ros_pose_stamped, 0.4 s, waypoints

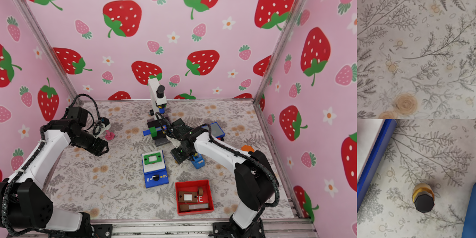R 292 -78 107, 25 20 -95, 62 -78 0, 50. L 307 273 164, 28 -18 -94, -50 -86 2, 67. Camera -141 -67 884, 64 -1 -77, -2 -100 -1
right_pose: {position: {x: 0.2917, y: -0.0780, z: 0.1069}, orientation: {x: -0.932, y: -0.326, z: -0.151, w: 0.054}}
right_gripper: {position: 0.0497}
left_pose: {position: {x: 0.3069, y: 0.2725, z: 0.1643}, orientation: {x: 0.952, y: -0.256, z: 0.162, w: 0.052}}
left_gripper: {position: 0.0675}

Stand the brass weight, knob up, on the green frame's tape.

right_pose: {position: {x: 0.2957, y: -0.0761, z: 0.1109}, orientation: {x: -0.932, y: -0.321, z: -0.161, w: 0.056}}
right_gripper: {position: 0.0494}
left_pose: {position: {x: 0.3013, y: 0.2986, z: 0.1763}, orientation: {x: 0.964, y: -0.203, z: 0.169, w: 0.036}}
left_gripper: {position: 0.0678}
